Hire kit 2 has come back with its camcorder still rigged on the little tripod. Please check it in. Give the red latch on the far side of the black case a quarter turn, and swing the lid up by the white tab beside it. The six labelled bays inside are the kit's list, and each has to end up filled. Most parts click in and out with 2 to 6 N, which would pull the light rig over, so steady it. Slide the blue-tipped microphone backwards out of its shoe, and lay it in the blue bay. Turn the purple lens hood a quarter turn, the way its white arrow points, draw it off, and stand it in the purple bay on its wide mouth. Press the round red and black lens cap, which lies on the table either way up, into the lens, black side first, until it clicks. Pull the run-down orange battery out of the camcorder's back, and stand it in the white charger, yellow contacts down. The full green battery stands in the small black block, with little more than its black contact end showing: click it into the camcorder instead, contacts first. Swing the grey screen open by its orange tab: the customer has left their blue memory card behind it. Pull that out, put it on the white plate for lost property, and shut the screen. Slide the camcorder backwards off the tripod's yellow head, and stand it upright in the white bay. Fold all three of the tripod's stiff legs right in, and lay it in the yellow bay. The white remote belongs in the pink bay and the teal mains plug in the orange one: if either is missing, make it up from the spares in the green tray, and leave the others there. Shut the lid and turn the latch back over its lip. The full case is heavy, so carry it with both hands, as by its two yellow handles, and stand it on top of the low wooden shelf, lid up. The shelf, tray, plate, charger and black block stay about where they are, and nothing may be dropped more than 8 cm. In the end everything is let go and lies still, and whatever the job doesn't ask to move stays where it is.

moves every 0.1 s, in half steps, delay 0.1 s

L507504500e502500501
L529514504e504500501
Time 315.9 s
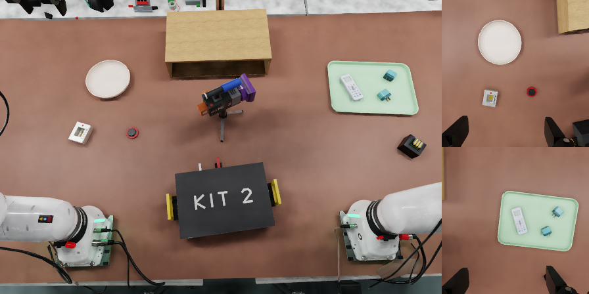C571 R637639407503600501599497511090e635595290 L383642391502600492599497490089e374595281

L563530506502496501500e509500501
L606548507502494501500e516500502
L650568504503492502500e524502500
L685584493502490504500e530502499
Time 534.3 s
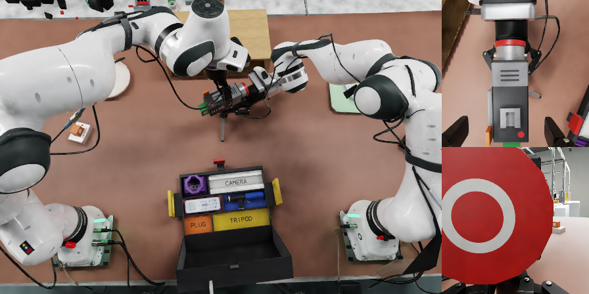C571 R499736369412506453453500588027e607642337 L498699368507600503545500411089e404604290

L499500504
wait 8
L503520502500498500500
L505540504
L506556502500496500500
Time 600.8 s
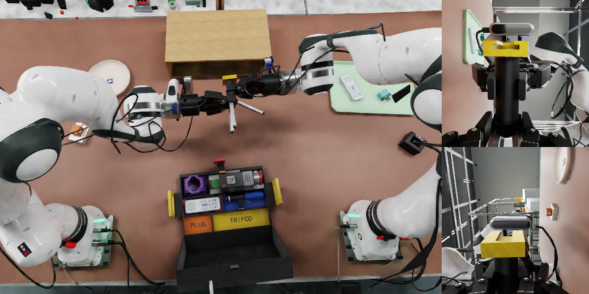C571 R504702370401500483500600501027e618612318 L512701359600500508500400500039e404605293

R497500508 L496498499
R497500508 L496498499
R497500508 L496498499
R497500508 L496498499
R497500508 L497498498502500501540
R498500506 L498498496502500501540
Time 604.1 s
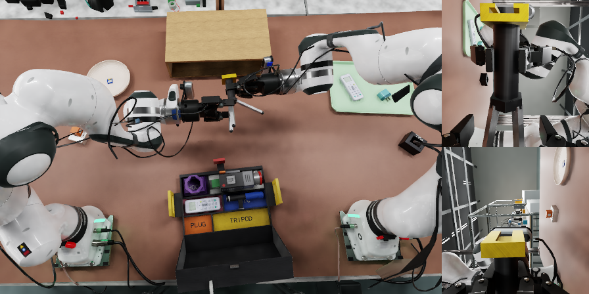C571 R504702371401500484500600500027e618612318 L513701352600500506500400500079e403604291

L510500497
L509500501
L508500503
L508500503502494501460
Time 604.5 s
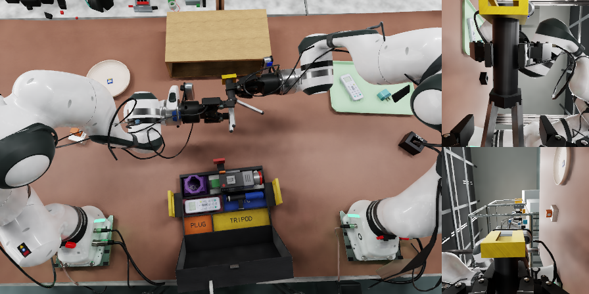C571 R504702371401500484500600501027e618612318 L513701351600500506500400500079e403604290

L507500500502496501460
L506500499502498501460
L503500500500498500460
L502498501501500498460
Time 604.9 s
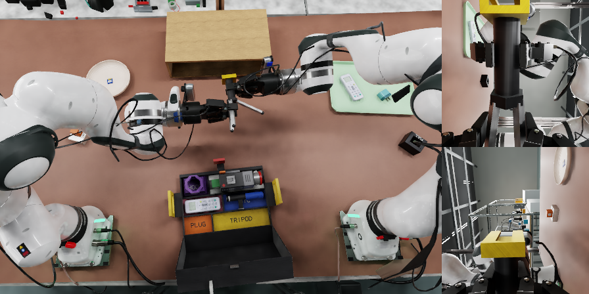C571 R504701371401500484500600501027e618612318 L514701351600500508500400500036e403604290

L500500503500500500464
L499500502501500498465
L499500502500500500465
hold
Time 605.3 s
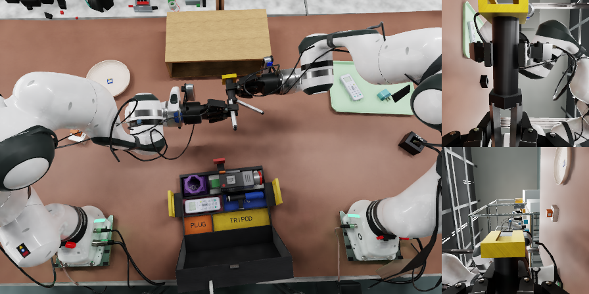C571 R504701371401500484500600501027e618612318 L514701351600500508500400500035e403604290

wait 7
L499500502500500500540
L499500502500500500540
L499500502500500500540
L499500502500500500540
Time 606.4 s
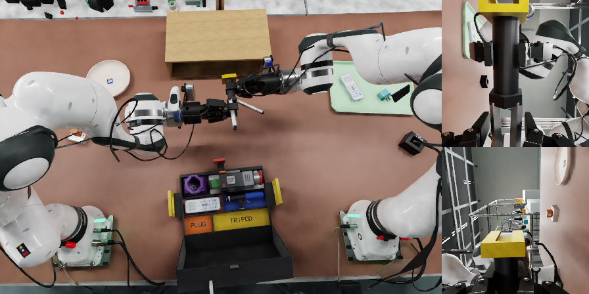C571 R504701371401500484500600501027e618612318 L514701352600500508500400499051e403604290

L500500500500500500532
L500500500500500500520
L500500500500500500508
hold
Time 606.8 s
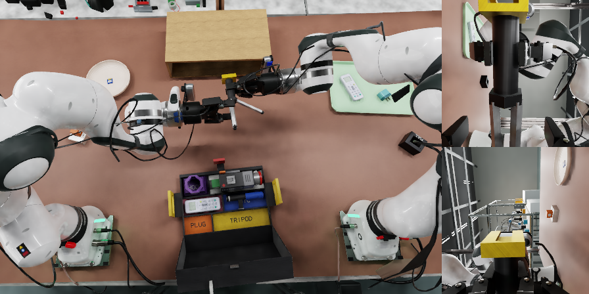C571 R504701371401500484500600501027e618612318 L514701352600500508500400499089e403604290

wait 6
L497500515501498498500
L493500527501496498500
R501502498502500487490 L489500539500494497500
R503504500503500475490 L491500543500494497500
R502500497503500472490 L496500536500494497500
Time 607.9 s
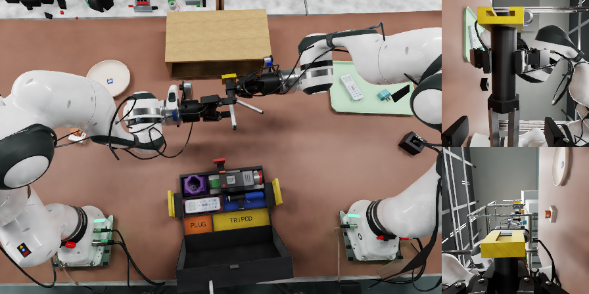C571 R504703372401502484502600501027e618612318 L512701355599500510500400499089e402604290

R502490494504500464490 L506504526499496504500
R501484491504500456490 L512508518498498513500
R503484490505500449490 L518512513495500528500
R504480488506500447490 L523512506492502539500
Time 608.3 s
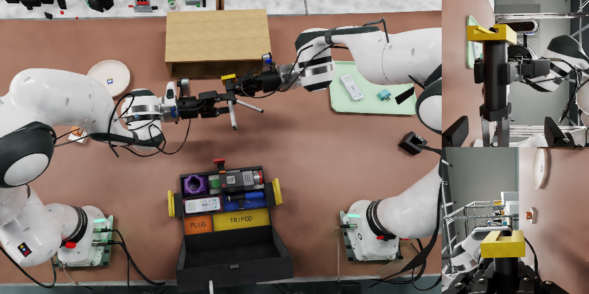C571 R504706372403519485519598504027e617609313 L511702359599503513504400499089e402603290

R505480489506500447490 L527506497492504546500
R506482492506502447490 L526502491491504547500
R506484495504502464490 L525502493492504549500
R505484496502504480490 L522506494491504547500
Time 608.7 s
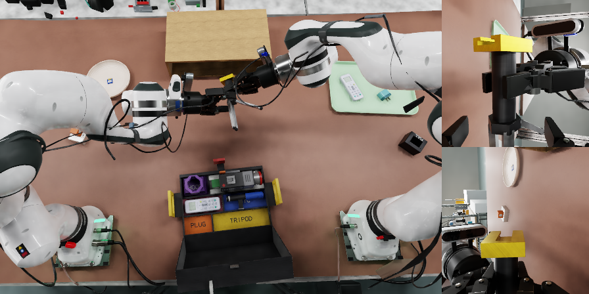C571 R504705371413547485546588508027e616603304 L513703360595528514528404503089e400601285

R507488497499502492490 L521510498491504543500
R512494501 L522512501493504537500
R512494501 L519512501495502524500
R510492500 L516510502497502515500
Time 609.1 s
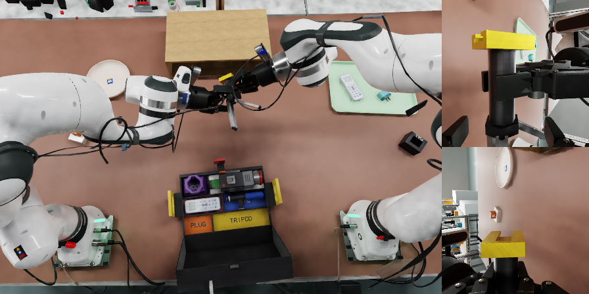C571 R503704371414549486549587509027e616602302 L514703359589545512544411505089e400600282

R507492497 L513512499499502509500
R504490495 L511512498498504506500
R500488493 L513510499498504506500
R500490493 L514510498496504505500
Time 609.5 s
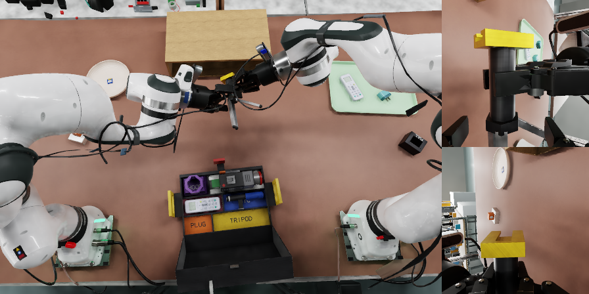C571 R504704372415550486550586507027e616602302 L514704360587548512547412505089e400600282

R502494494 L513510499498502503460
R504498495 L512510501499500502460
R505502496 L508512503500500503460
R502502497 L504512505500500503467
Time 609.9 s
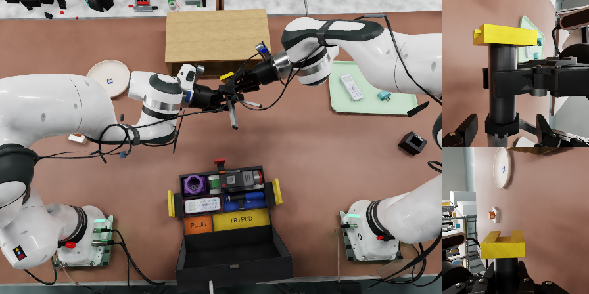C571 R505704372415551486550586507027e616602301 L516703359587548511548412505064e401600282

R495494496 L496522505499500504482
R494494495 L498516506499500502492
R492494494 L502504504
R494494498
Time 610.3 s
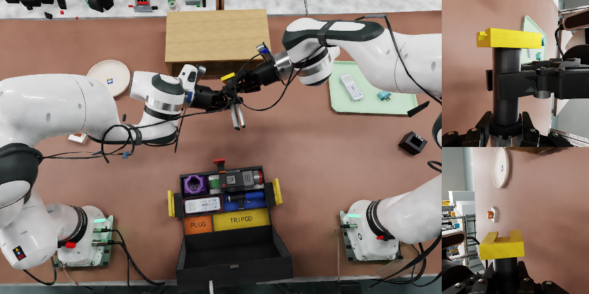C571 R505704371415551485550586507027e616602301 L516705359586550510549413506039e402600283

R494496501 L498496499
R499498504 L498494499
R501498506 L497492498
R501500506 L497494498
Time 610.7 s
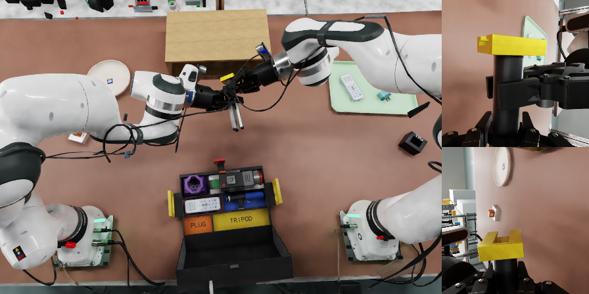C571 R504703370415550485550586507027e616602301 L516706360586550511549413506039e402601283

R501500506 L497494498
R501500506 L498494496501500498540
R501500506 L498494496500500500540
R502502504 L498494496500500500538
R500504503 L499494494500500500526
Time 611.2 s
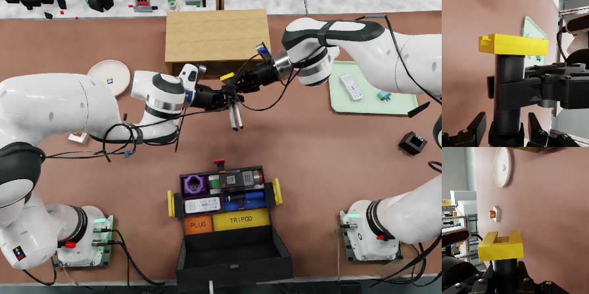C571 R504703371415550485550587507027e616602301 L516706360586549511549413506060e402601283

R502504501 L499494494500500500513
R500504500 L499494494
R500506500 L498494496
R500506500 L498494496
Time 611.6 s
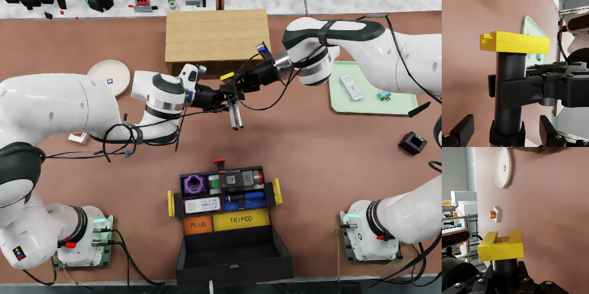C571 R504703371415550485549587507027e616602301 L516705360586549510549413506079e402601283

R500506500 L498494496
R502506501 L498496496
R502506501 L495498496
R502506501 L497500498
R502506501
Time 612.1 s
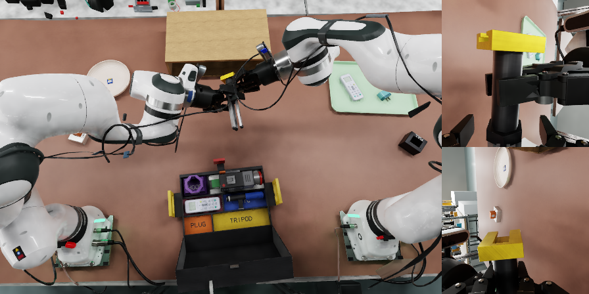C571 R504703371415550485549587507027e616602301 L516705360586549511549413506079e402600283

R500506500
R500504500
hold
hold
